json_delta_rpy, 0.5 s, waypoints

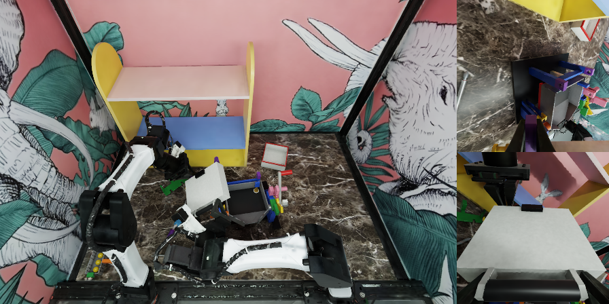R 204 103 218, 99 1 -16, 12 -76 64, 91. L 367 172 172, 13 -59 -79, 14 -78 61, 10. Camera -112 36 878, 64 0 -77, -1 -100 0

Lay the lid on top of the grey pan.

{"right": {"position": {"x": -2.0, "y": 4.6, "z": 1.0}, "rotation": {"roll": 1.8, "pitch": 0.3, "yaw": 0.3}, "grip": 0.99}, "left": {"position": {"x": 3.0, "y": -0.1, "z": 1.2}, "rotation": {"roll": -0.5, "pitch": -0.9, "yaw": -0.2}, "grip": 0.00}}
